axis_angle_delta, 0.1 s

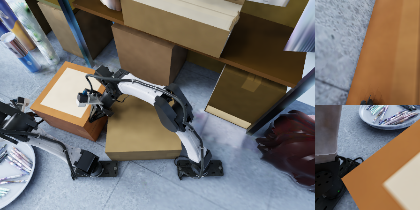R 164 228 169, -58 65 -48, 80 54 -24, 0. L 227 492 57, 57 -55 -61, -2 -75 66, 0. Camera -171 -35 890, 49 -1 -87, -1 -100 1

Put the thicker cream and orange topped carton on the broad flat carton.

right position: 0.7 1.7 2.5; rotation: 0.75 -0.67 0.01 8.1
left position: -0.9 -2.4 -0.9; rotation: -0.70 0.61 -0.37 6.5
